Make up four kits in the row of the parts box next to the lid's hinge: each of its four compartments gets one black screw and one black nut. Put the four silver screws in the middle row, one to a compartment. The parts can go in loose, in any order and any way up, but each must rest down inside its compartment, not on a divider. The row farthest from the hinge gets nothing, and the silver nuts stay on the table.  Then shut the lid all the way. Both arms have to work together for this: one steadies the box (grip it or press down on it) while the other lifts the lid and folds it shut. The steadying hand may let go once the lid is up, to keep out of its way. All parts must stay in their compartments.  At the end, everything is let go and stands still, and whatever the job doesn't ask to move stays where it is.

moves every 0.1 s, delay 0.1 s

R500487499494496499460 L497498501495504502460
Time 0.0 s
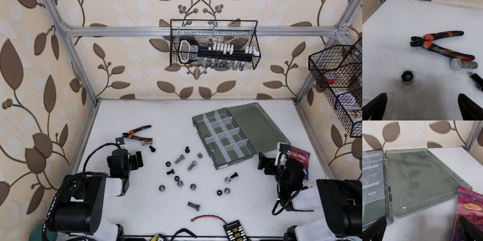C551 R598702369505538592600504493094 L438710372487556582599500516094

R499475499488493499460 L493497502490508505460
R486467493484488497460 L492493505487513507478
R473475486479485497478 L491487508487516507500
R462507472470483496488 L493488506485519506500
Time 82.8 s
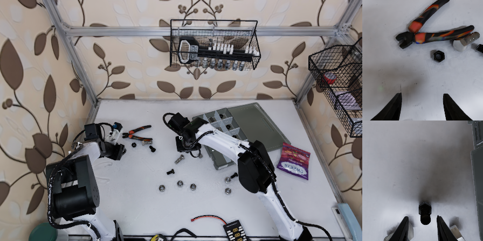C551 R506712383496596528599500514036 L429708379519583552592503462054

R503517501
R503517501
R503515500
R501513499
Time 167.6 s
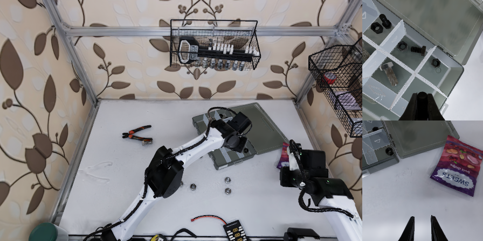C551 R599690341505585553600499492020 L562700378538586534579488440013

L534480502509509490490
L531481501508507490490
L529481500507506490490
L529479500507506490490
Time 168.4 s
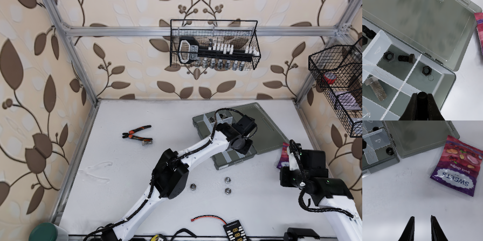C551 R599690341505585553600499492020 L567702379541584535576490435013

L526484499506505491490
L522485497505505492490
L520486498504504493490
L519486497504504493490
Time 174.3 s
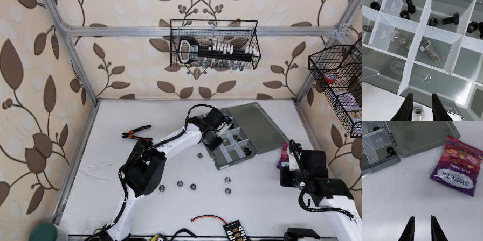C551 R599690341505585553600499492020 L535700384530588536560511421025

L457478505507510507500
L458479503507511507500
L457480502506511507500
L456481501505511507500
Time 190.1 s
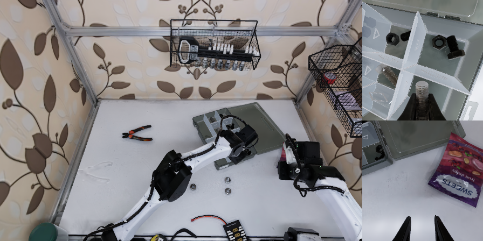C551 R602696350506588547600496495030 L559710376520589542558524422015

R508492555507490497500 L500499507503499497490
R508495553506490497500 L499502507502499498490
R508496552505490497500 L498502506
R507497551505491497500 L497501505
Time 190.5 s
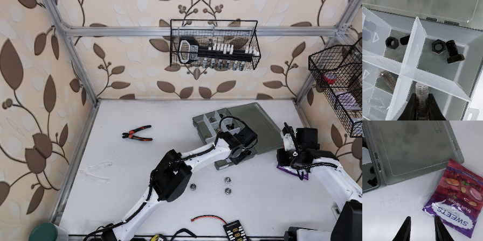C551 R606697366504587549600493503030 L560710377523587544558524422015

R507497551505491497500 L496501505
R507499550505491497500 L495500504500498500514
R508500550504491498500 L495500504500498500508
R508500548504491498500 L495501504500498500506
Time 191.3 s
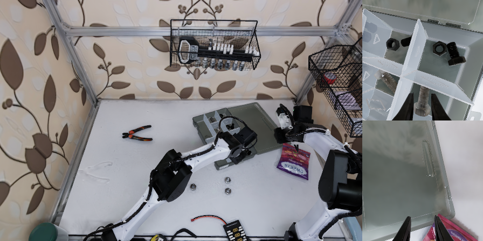C551 R611700394502586552598488516030 L560710377523587544559524423022

R508506544501491498500 L498456500501497499500
R508506543500491498500 L498456498500496499500
R506508541500491498500 L494468498499491499500
R505511539499491498500 L491481498498487499500
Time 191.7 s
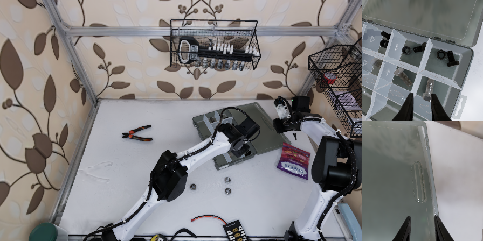C551 R614701409502584554596484522030 L560696379525585546561523424022

R505512536498491499500 L487499497496484501500
R506517536498492499500 L483507499496480501510
R506522534497492499500 L481506503497477499510
R503520523497493500500 L485510504497481499506
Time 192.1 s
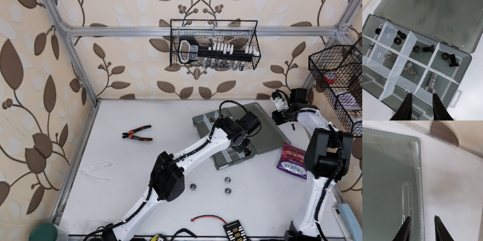C551 R617705425501583556594480528030 L556690378520585548573520435032

R499523510495495504500 L483510505498480498500
R497524498494496508500 L480509506499477498500
R497523497495497510500 L476509507500474497500
R497525498495498512500 L477500509502473494500
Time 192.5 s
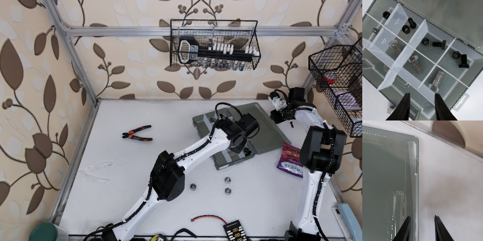C551 R618710427497585553593483532030 L552693379513587548583518447032

R496524499496498510500 L477497509503472493500
R494521499497498507500 L480492511505472491500
R493514499498498505500 L481491511506472490500
R493508500499499504500 L480493510507472490500
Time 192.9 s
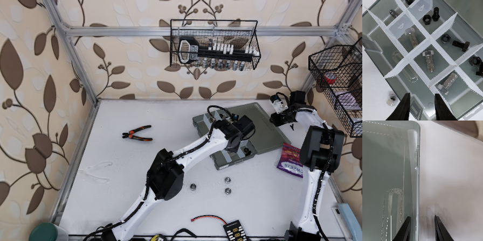C551 R619716427492586550594490533030 L544696379504586550594514468032

R494508500499499504500 L479495511507472491500
R495508500499499504500 L479495511508472491500
R495508500499499503500 L480495512508472490500
R495508500499499503500 L478496511508472491500
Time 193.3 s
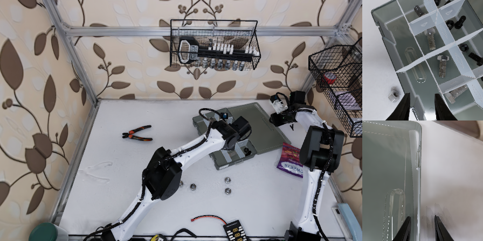C551 R618716427491586550594491534030 L538697380497585553599508493032

R496507500 L479496511509472491500
R497504500 L478496510510472491500
R498502500 L479502509510475492500
R499502500 L479506509509477492500
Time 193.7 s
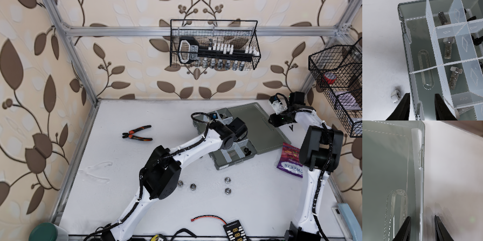C551 R617717427488586550594493534030 L532700381489582556598500521032

R500502500 L486511508508483494500
L492513508506489496500
R500502499 L497508506505494498500
R500502499 L498507505505496499500
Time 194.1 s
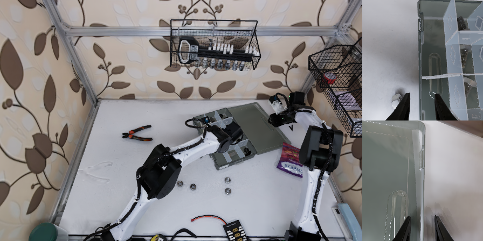C551 R617717427488586550594493534030 L529704382486581557595495531032

R500502499 L498509505504497500500
R500502499 L497510503503497501500
R500502499 L497508503503498501500
R500502499 L497509503503498501500
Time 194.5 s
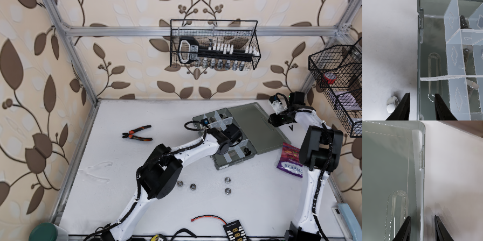C551 R617717427488586550594493534030 L529707382487580559594492532032

R500502499 L496511502502498502500
R500502499 L497509503502498502500
R500502499 L497508503502498502500
R501502499 L496508502501498503500
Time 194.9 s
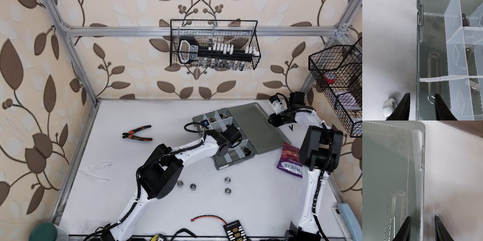C551 R617717427488586550594493534030 L530709382487580559594491532032

R501502499 L494509501501498503500
R501502498 L494508501501498503500
R500502498 L494508501501498504500
R500501498 L495506501501498503500
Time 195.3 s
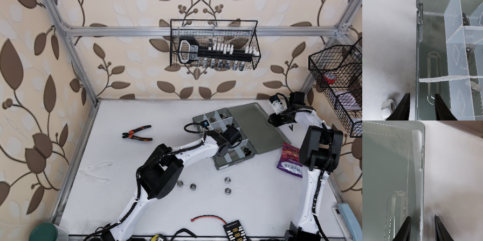C551 R617717427488586550594493534030 L530710382488579559594490532032

R500502498 L495505502501498503500
R500501498 L496505501501498503500
R500502498 L496506501500498503500
R500501498 L497506500
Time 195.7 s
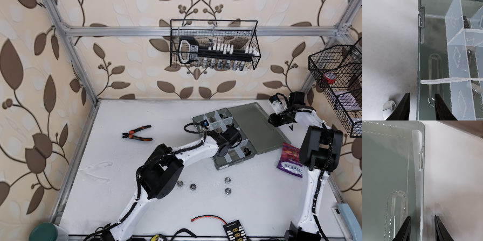C551 R617717427488586550594493534030 L529709383486578561594491534032

R500501498 L499507499
R500501498 L499506499
L500503499
R500502498
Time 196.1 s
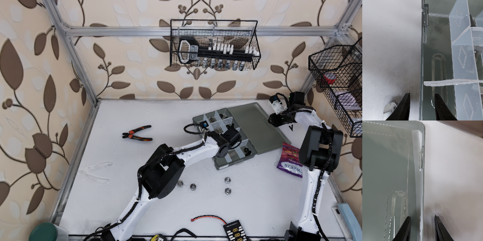C551 R617717427488586550594493534030 L528711383483578560594493535032

R500502498 L502497500
R500501499 L502498500
R500501499
hold
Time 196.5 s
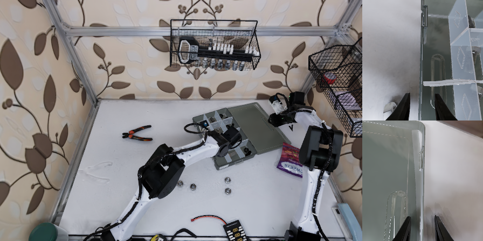C551 R617717427488586550594493534030 L528710383484578560594493535032

R500502498
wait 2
R500501499499500500470 L500501500500501500468
R500501499499500500470 L500501500500501500468
R501500500499501500489 L500501500500501500487
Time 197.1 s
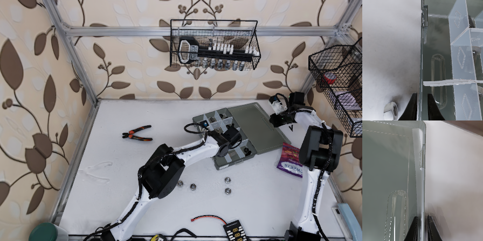C551 R617718427488586550594493534008 L528710383483578560594494534008

L503501501
L503501500500499497500
L503501500501499497500
R496496504500499498497 L504500499501498497498
R491492508501497496497 L505499498501496498498
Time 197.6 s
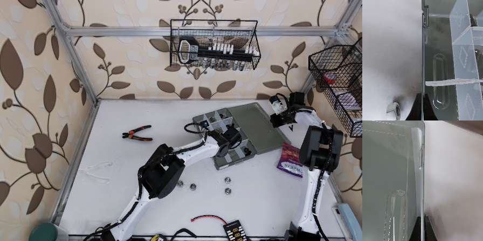C551 R617718427488586550594494534004 L528710383483578560594495534002

R492487511503496493497 L505499498501495498498
R492482515504495491497 L504499499501493498498
R492476515506495488497 L504499499501493497498
R492471515508495485497 L504499499501493497498
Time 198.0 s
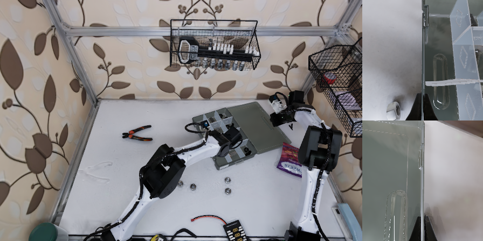C551 R617716429490586549593491535004 L528710382480578559593497536002

R493464511510496481497 L504499499501495496499
R494453509512497476497 L505499500501495496499
R492440506514497472497 L505499500501496496499
R489433505514497472497 L505499500501496496499
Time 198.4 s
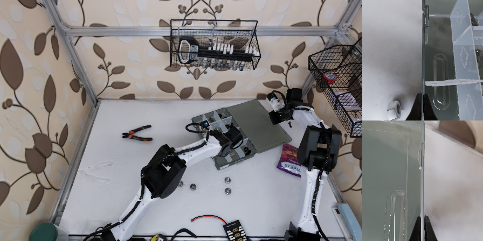C551 R617712429498585553591480535004 L528710382479578559593498536002

R489443504512497477497 L505499500501496495499
R485444501510498481497 L505499501502497495499
R483443497509498484497 L506499501502497495499
R482443496509498486497 L506499501501498495499
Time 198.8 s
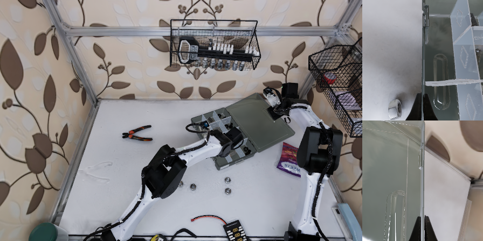C551 R615700430516579559584458534004 L527710382478578558592498538002

R476439493511497487497 L505499502501498496499
R473437490512496489497 L506499502501498496499
R470438489513494491497 L505499502501498496499
R465439487514493493497 L505499502501498496499
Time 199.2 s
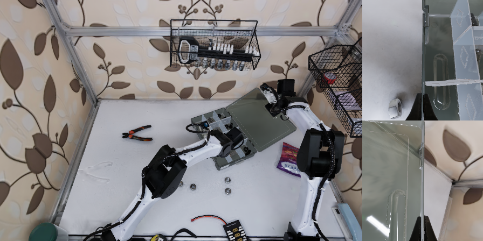C551 R612690429525572564578445531003 L527710381478578558592498538002

R461442485514492495498 L505499503502499496499
R464450486513492497498 L505499503502499496499
R458456484511491501499 L505499503502499496499
R448455482511489505499 L504499504501499496499
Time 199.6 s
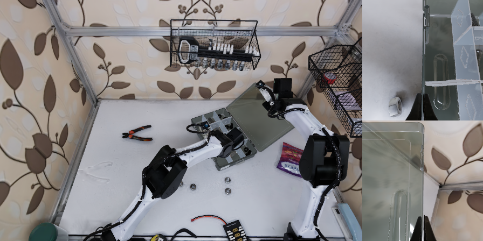C551 R607680425530564571571435528002 L528710381477578558592498539002

R450458484510489507499 L504499504501499496499
R453463488509489509499 L505499505502499495499
R458469491507489511498 L505499506502499495499
R460472493506489511526 L505499506502499495499
